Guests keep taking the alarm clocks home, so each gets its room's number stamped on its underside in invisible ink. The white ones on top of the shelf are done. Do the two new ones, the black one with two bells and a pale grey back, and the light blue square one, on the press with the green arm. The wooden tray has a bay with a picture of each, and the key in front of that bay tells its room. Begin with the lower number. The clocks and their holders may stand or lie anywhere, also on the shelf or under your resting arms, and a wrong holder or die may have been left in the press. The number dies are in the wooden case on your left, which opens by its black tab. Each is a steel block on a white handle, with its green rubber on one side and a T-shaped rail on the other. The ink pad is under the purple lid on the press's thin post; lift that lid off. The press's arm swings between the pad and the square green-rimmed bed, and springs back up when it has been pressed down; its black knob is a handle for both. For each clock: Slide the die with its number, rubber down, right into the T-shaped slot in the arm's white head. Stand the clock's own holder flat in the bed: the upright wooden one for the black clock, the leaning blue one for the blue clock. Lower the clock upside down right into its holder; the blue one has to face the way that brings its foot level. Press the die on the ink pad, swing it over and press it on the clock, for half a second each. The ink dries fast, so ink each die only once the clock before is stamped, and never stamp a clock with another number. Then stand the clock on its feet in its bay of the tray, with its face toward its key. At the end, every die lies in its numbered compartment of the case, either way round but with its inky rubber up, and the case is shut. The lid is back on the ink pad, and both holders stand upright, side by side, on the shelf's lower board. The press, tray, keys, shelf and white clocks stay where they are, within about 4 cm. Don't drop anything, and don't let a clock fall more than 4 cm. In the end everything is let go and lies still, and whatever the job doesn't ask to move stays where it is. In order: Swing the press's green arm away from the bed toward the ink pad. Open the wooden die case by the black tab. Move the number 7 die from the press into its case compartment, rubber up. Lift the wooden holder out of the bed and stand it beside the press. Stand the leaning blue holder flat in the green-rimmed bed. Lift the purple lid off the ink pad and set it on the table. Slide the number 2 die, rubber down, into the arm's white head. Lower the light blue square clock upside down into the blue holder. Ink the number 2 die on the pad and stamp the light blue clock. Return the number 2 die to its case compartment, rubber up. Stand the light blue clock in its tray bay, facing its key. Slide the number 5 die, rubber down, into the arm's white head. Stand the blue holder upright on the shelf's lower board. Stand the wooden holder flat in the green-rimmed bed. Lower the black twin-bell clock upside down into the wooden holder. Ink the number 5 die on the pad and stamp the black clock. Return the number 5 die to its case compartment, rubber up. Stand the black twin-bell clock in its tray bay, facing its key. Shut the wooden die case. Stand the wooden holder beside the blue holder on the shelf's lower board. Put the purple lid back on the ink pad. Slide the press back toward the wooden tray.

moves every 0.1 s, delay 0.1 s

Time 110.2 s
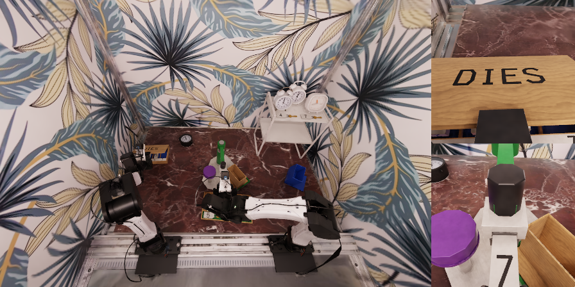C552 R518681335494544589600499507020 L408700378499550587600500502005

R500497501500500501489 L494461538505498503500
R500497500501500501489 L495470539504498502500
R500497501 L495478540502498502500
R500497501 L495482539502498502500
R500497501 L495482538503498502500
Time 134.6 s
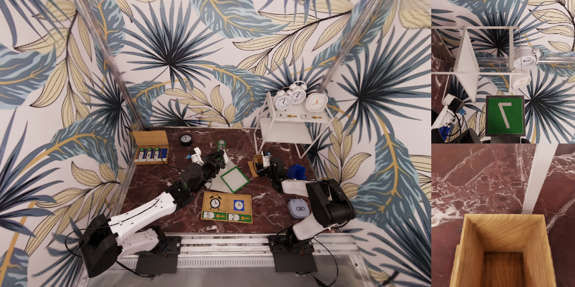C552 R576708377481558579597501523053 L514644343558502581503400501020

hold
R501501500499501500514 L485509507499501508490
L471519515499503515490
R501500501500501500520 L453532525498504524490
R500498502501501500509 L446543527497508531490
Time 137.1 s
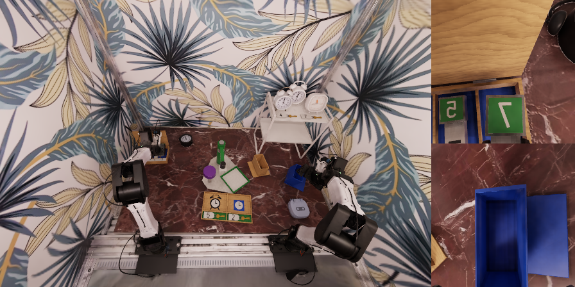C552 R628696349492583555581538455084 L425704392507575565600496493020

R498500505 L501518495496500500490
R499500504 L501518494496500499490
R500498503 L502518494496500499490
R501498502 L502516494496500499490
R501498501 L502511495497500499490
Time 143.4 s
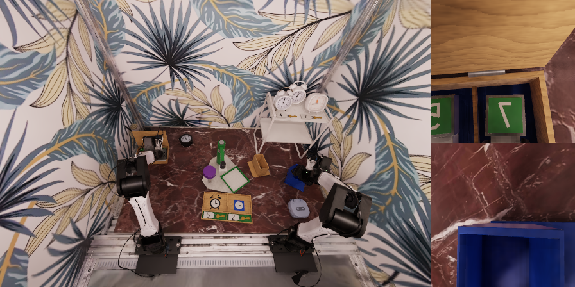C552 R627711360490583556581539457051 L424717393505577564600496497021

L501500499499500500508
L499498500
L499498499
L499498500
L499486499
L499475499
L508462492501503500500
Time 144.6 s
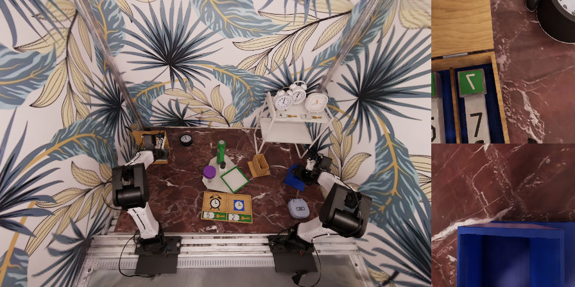C552 R627711360489583555581539457051 L435701382514577562598496482036

L560451450508528498528
L560455448507528498519
L562458446507529498527
L563461444507529498517
L564467442507530498516
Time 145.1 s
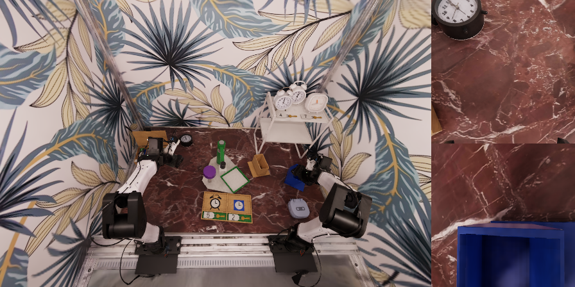C552 R627711360489583555581539457051 L458686363535573558587498450080

L563471440507529497507
L562476441507529497505
L561478441507528497500
L552490461506522497500
L543502481505515497500
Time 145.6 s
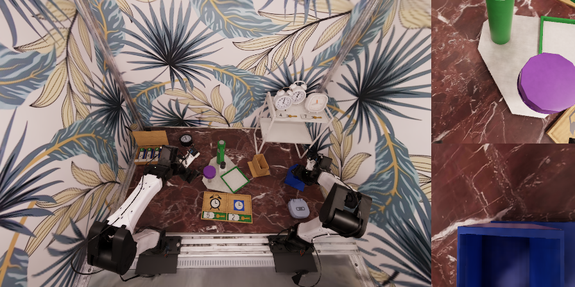C552 R627711360489583555581539457051 L482679342556570545563500422087

L524505496504507497500
L512500504505502497500
L505491507506500497500
L504487507507499496500
L503488505506500497500
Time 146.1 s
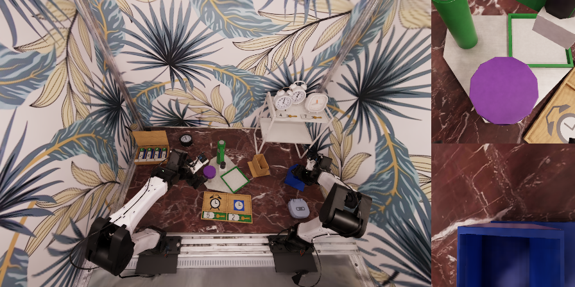C552 R627711360489583555581539457051 L487683340558571540557500418087

L503488505505500497500
L502490503505500497500
L502491502504500498500
L501493500503500498500
L501496499
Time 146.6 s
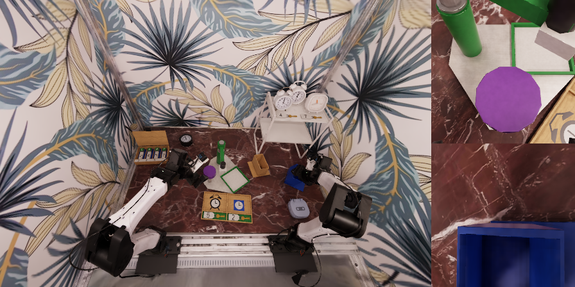C552 R627711360489583555581539457051 L488680342559567544558502418087

hold
hold
L500502499
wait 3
L506508503
L513515507
L518522511
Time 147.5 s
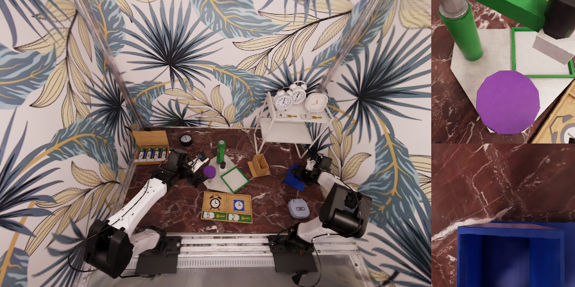C552 R627711360489583555581539457051 L490681342561566544557502418087

L517524515
L512518515
L509512515
L508509514
L507510513
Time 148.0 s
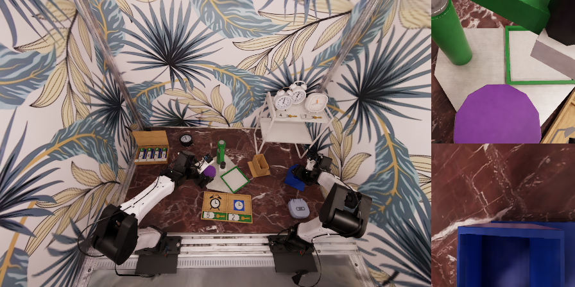C552 R627711360489583555581539457051 L495688345561567542556501417087

L506511511
L503508508
L503508508
L503508508
L504511508
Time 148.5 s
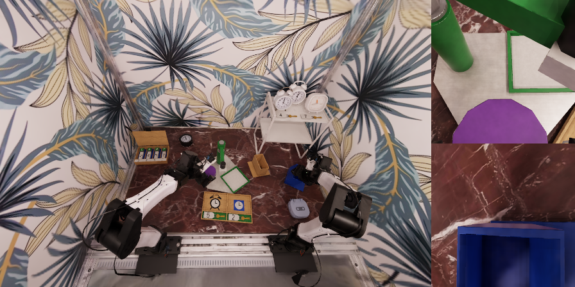C552 R627711360489583555581539457051 L498690347561566543556502417087

L504511508
L502508507
L500506506
L499504505
L499504504
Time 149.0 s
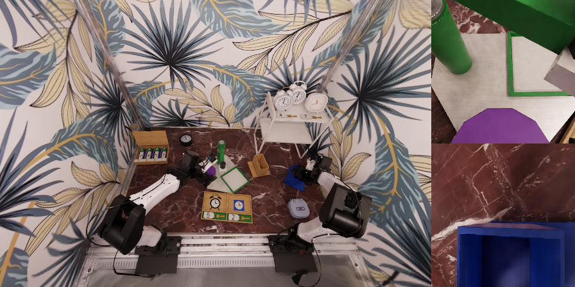C552 R627711360489583555581539457051 L499692348561566543556501417087

L499505504499499501483
L499504503499499501483
L499503502500500501489
L499500502
hold
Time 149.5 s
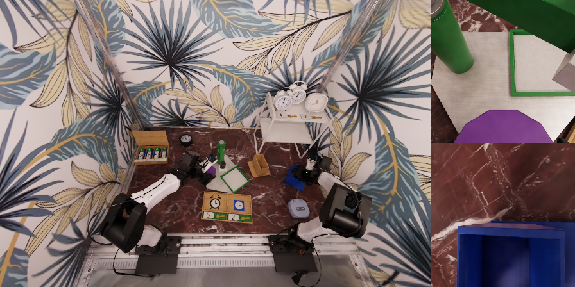C552 R627711360489583555581539457051 L499693348560567543557502418070

hold
L499500501500500500482
L499500500500500500482
L500500500499500500487
L500500499499500500487
L500500499499500500487
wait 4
L500497499501500498490
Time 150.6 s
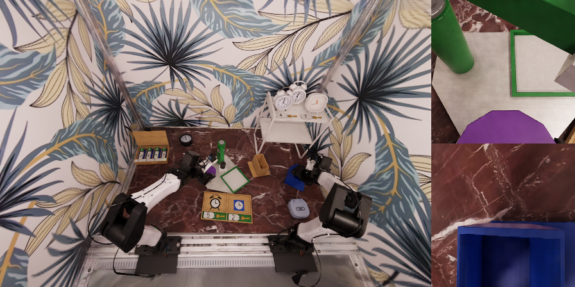C552 R627711360489583555581539457051 L499693348560567543557502418066

L499494500503500496490
L499489499503500496490
L500484499503501496490
L500479499503501497490
L501474499503501497490
L501475500503501497490
L501479499503501496490
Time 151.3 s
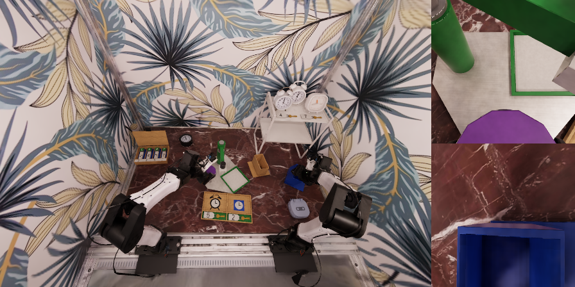C552 R627711360489583555581539457051 L498690348560567543557501418066

L501484499503500496490
L501486499503500497490
L501486500504500497490
L501486500504500497490
L501487500503500497490
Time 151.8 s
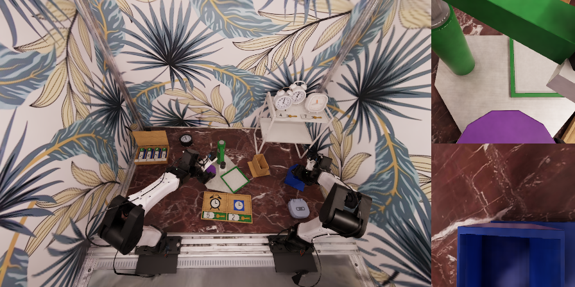C552 R627711360489583555581539457051 L498688348561566544557502418066

L501492500502500498490
L501497501
hold
hold
L489499493499500501490
L477499485499500502490
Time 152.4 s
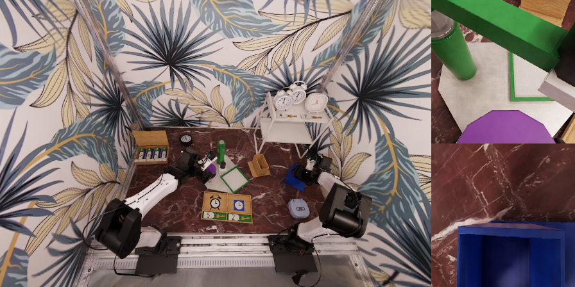C552 R627711360489583555581539457050 L498686348562565545557502418066

L458507484498500503490
L446520483497500504490
L437538492495500505490
L435548498495501505490
L436548503496500503490
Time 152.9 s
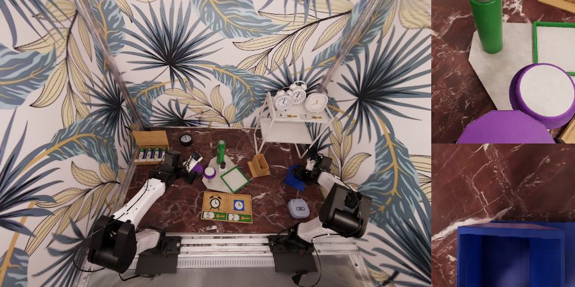C552 R627711360489583555581539457050 L472691348556566551566502425066

L438548505497500502490
L440545508499499501490
L440540511501497500490
L439535515502492500490
L439532517502487500490
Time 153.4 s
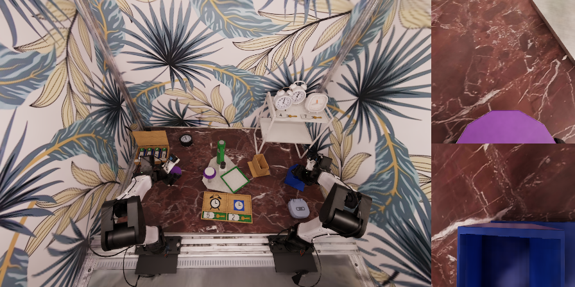C552 R627711360489583555581539457050 L446705353548568555575500434066

L447531517503485500490
L454531517503484500490
L474531512502490500490
L489532505500495500490
L498528500
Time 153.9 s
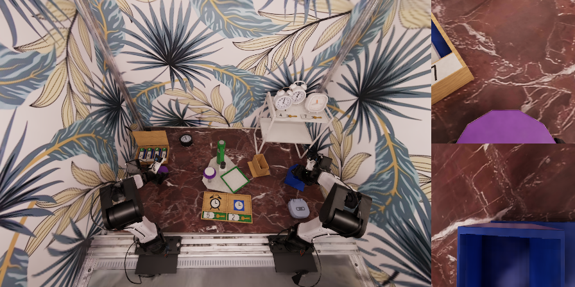C552 R627711360489583555581539457050 L430715359538566565586502449066

L500524497
L500519496
L501516495
L502514494497499499490
L502514493496499499490
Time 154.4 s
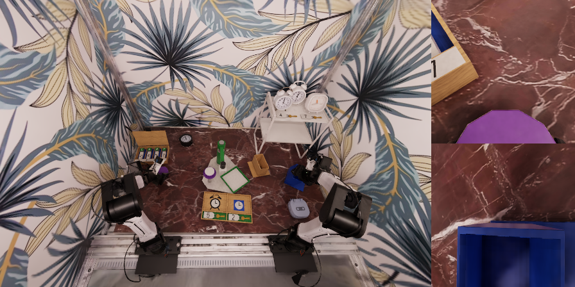C552 R627711360489583555581539457050 L429717360537564567586504449066

L503515492495499499490
L502513492496500499490
L501509495
L501504498
hold
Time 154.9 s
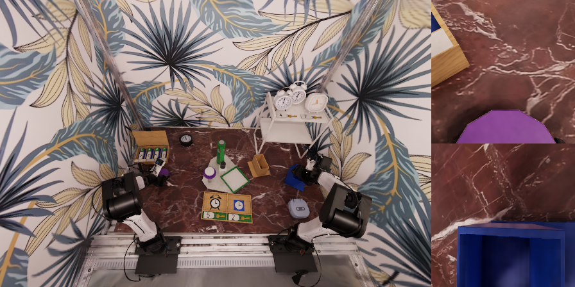C552 R627711360489583555581539457050 L430721358537566565586501449066

hold
hold
R500486500 L500501499500500500514
R500471500 L500501499499500500505
R500456500 L500501499499500500520
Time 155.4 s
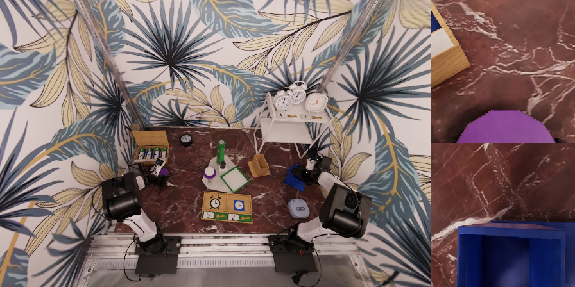C552 R627707360490583555581539457050 L430721358537566565586502449076

R500447501 L500500500499500500513
R481448497499490501490 L495490490499500500510
R461453493496481501490 L490480481
R438458490495470502490 L481460486498495500500
R425458488494463502490 L476442496499492501500
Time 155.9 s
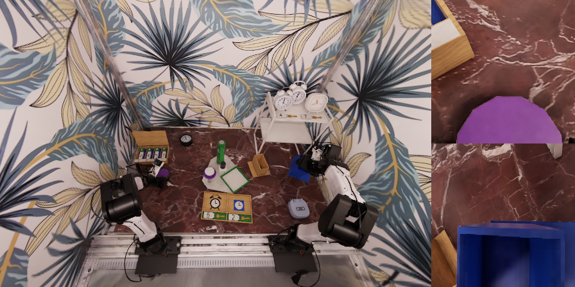C552 R620686363485581557588537470050 L426718354534568565588501452087

R419461486495460502490 L469439518498486501483
R418464485495459502490 L459445534495478502483
R415475483495460502490 L456462536492474500466
R414485482494461502490 L457476532490472499476
R414504482493465502490 L456489532489470498464
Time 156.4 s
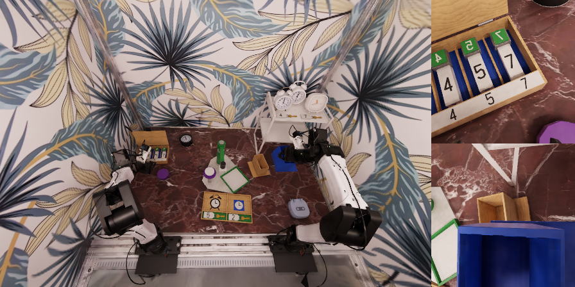C552 R586669362460581544592535518050 L411697367516569571596506473048

R415516483492469501490 L454493535490469499477
R419528484493474501490 L449497543492467500484
R422534487495478501490 L443500547492464502500
R428544492497484501490 L456512536494472501500
R432553494497488500490 L470522524496480501500
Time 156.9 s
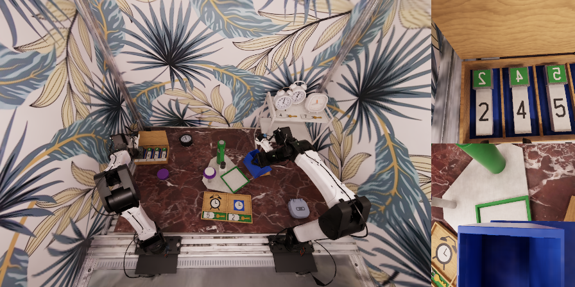C552 R550676355447582521578538551050 L393698385491577564600506508022

R443557498498493500490 L486518508498488500500
R451556501499496500490 L491505507500493501500
R469551505 L494492508503496502500
R483546508 L496488508504497502500
R494538509 L497488509504498502500
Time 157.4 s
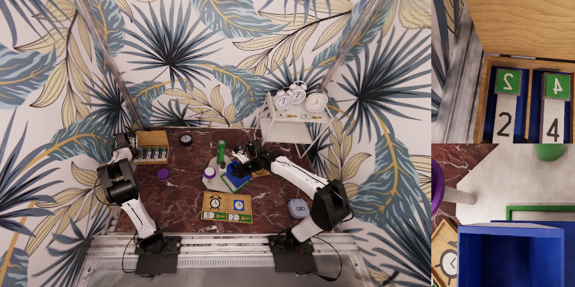C552 R532696351446583513573539557050 L391706385486580558598505517022

R498532508 L497488509504498502500
R498528506 L498489508504499502500
R499527504 L497490506503499502500
R500523502 L498493503
R501518501 L499495501
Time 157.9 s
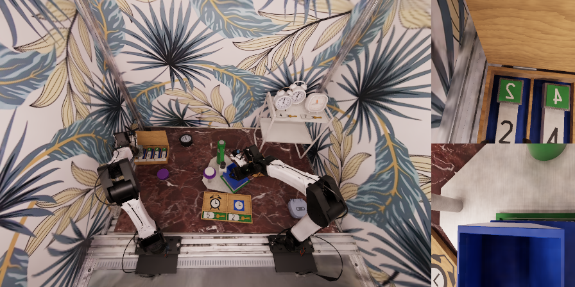C552 R531703354445582516573538557050 L390704387484578560598507518022

R501514500 L500497500
R502512500 L500498500
R502513499498500498490 L501498500
R503514498497500498490 L501498500
R503513498497501498490
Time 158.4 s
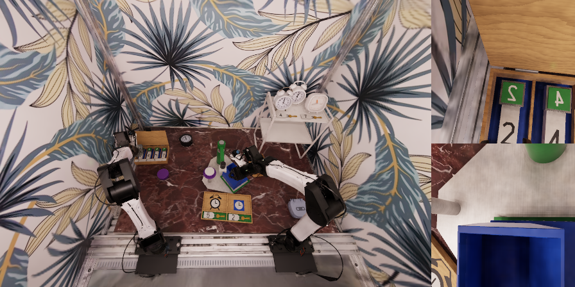C552 R531704354445582516573538557050 L390703387483578560598507519022

R503509498
R502503499
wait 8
R498500501 L499508505
R497501501501499500490 L499518509
R497502501 L498518509
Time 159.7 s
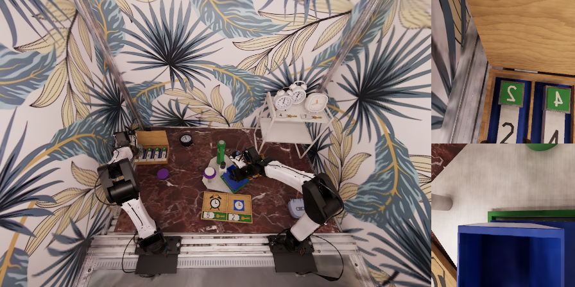C552 R532707353446583515574538555050 L390703388483577561598507518022

R497502501 L498527510
R498502501 L498534508
R498502500 L498534507498499498500
R498502499 L499532505498499498500
R498502499 L499529503
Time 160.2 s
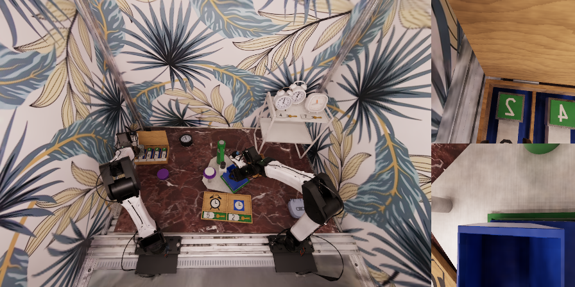C552 R531707354446583515574538556050 L390708391483577562598507518022

R498501500 L499529501
L500528499497499498513
L501528497496500498513
L502527495495500498508
L502527495495500498500
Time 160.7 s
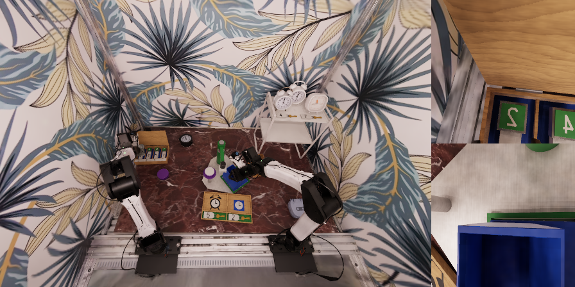C552 R531707354446583515574538556050 L389708392482575564598508518034

L502527495495500498500
L502527495495500498500
L502524495495500498500
L502517495497500498500
L501511497
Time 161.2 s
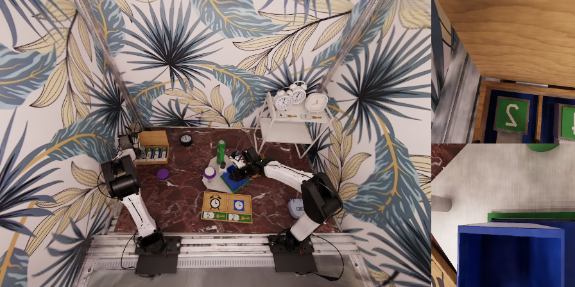C552 R531707354446583515574538556050 L389714391484578561598506518034

L500507500
L500504502
L500506502
L499507501
L499507501
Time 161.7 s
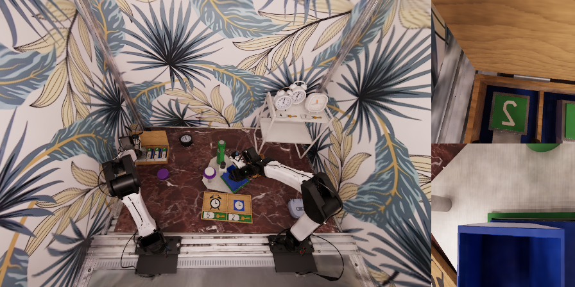C552 R531707354446583515574538556050 L390716392484578561598506518034

L499505500
L498503499
L498502499
L498502499
L498502499
L499502499
L499502499
L500502499
L500502499
L501502499
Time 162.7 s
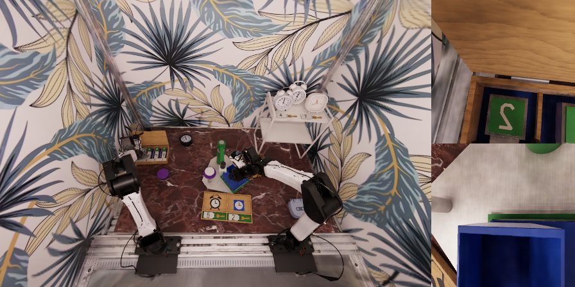C552 R531707354446583515574538556050 L390717392484577561598506518034

L501502499
L500502499
L500502499
L500502499
L501502499
L501502499
L500502499
L500502499
L500502499
L501502499
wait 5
R501501498 L500502499499500500473
R501502497501501499490 L500502499499500500473
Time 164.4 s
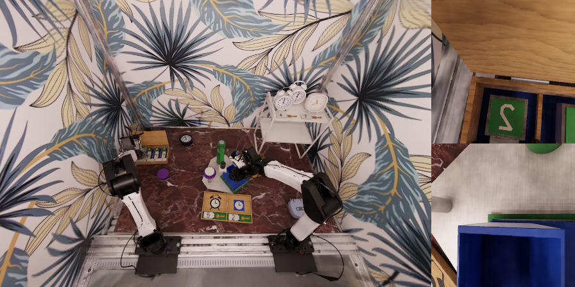C552 R531707354446583515574538556050 L390718392484577561598506518022

R502504497 L500500500499500500486
R502506497 L500499500499500500488
R503507497 L500499500499500500488
R503509496 L500499499499500500488
R504511496
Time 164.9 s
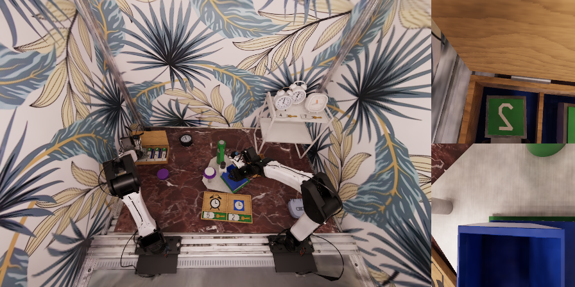C552 R530707354446583516574537557050 L390718392484577561598506518020

R504513496
R504514495
R504515495
R505515494
R505515494498501498490
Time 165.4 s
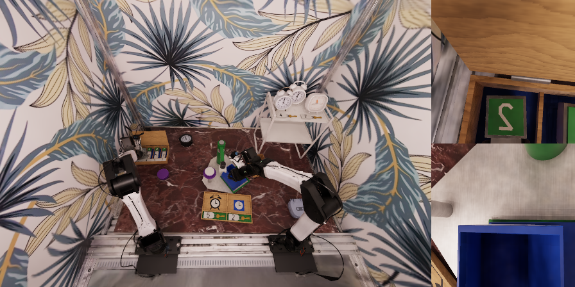C552 R530707355445582517573537557050 L390718392484577561598506518020

R506515493498501497490
R506515493498501497490
R506515493497501497490
R506515493498501497490
R506514493497501497490
R506514493497501497490
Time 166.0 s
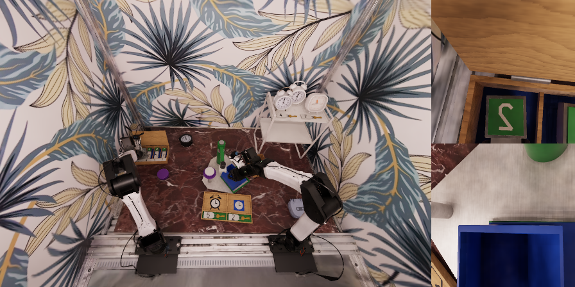C552 R530707355445581518573537557050 L390718392484577561598506518020

R506515493497500497490
R506515493497500497490
R506514493497500497490
R505511494497500497490
R505509494497500497490
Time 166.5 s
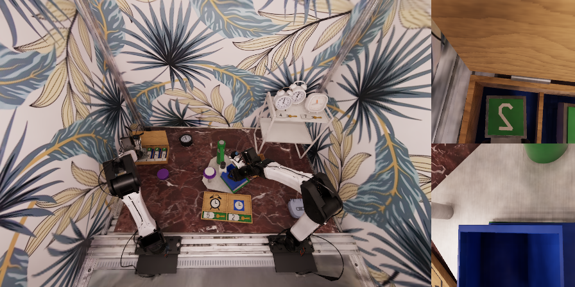C552 R530707355444581518573537558050 L390718392484577561598506518020

R504505495497500498490
R503503496
R503500497498500498490
R502497498
R501494499499500499490
R501491500
R500491500
R500491500
R500492501
R499492501
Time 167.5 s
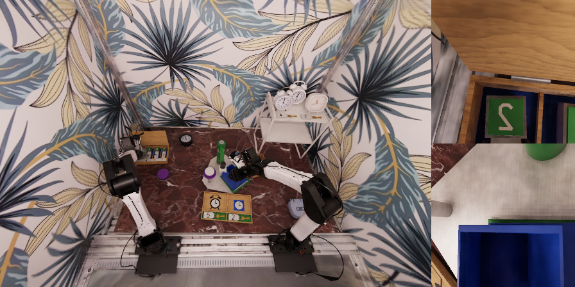C552 R530707355446582518573536557050 L390718392484577561598506518020

R499492501
R499492502
R499493502
R499494502
R499496501
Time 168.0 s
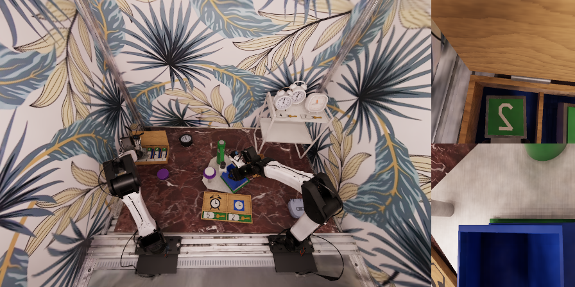C552 R530706355446582517574537557050 L390718392484577561598506518020

R499496501
R499496501
R499496501
R499497501
R499497501
R499497501
R499497501
R499498501
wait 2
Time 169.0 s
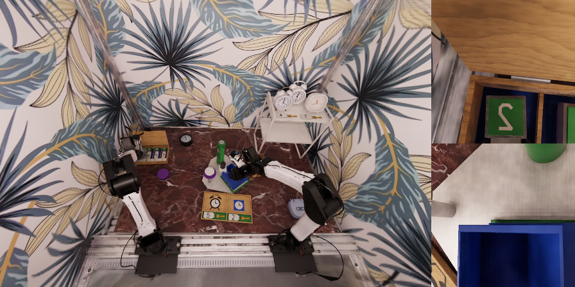C552 R530705355446582518574537557050 L390718392484577561598506518020

hold
R501501500
R503502500501501500490
R505502499501502500490
R506504499501503500490
R507507498
R507510497499502498490
R507512496499502497490
R507511497499502497490
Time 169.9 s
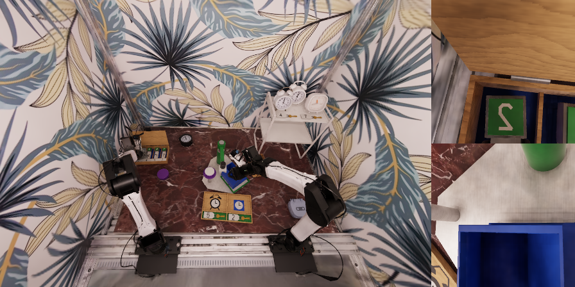C552 R530703355444581520573536557050 L390718392484577561598506518020

R507511497499502498490
R506509497
R504505499
R502501501
hold
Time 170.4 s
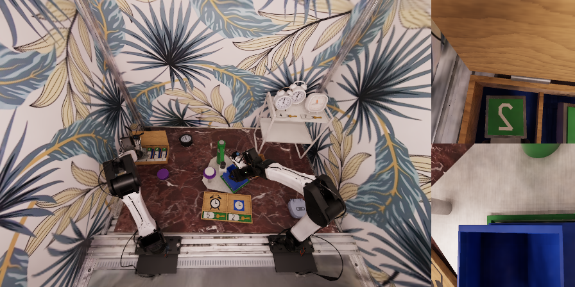C552 R531706354446582520575536556050 L390718392484577561598506518020

hold
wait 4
R501501498500500499490
R503501498
R503501498
R503502499
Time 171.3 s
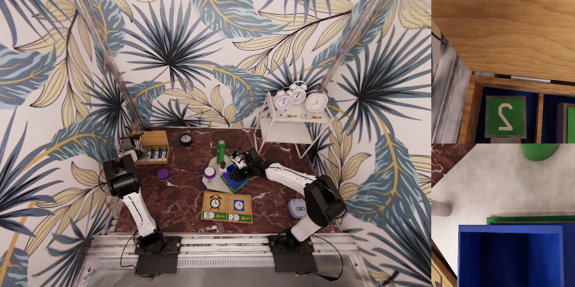C552 R531706354446582521575535556050 L390718392484577561598506518020

R502504499
R502506499
R501507499
R501507500
R501508500
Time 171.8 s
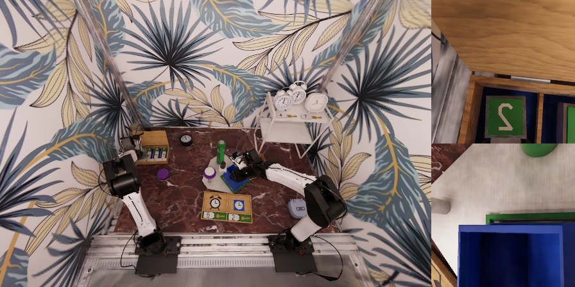C552 R532706354446582520575535556050 L390718392484577561598506518020

R500508501
R501510500
R500510501
R501510500
R501509501
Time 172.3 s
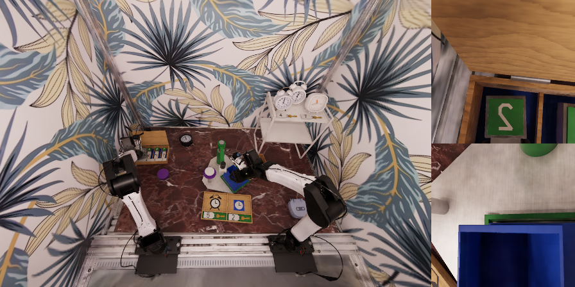C552 R532707354446581521575535557050 L390718392484577561598506518020

R501508500
R501508500
R501508500
R501508500
R501508500
R501508500
R501506500
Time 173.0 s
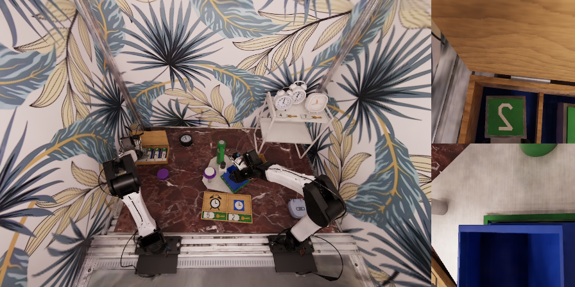C552 R532709354446582521575535556050 L390718392484577561598506518020

R501503500
R501503499
R501503499
R501503500
R501502499
R501502500
R501502499
R501502499
R501502499
R501502499
R501502499
R501502499
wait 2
R501501499
R501501499
R501501499500499499514 L500495503
R501501499500499499506 L500492506
R500501499500500499521 L499492505
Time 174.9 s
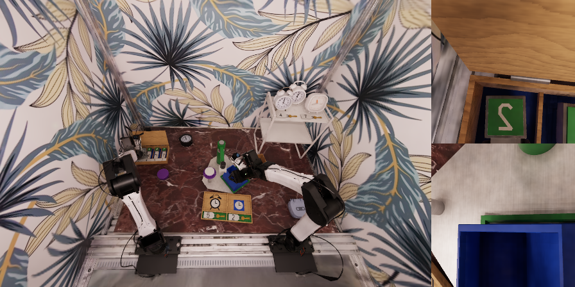C552 R532709354447582521575534557059 L390718392484578561598506518020

R500499498499500500514 L498492505
R499498498499500500510 L499492504
R500498498 L499492504
R499498498 L499492504
R499498499 L499492504
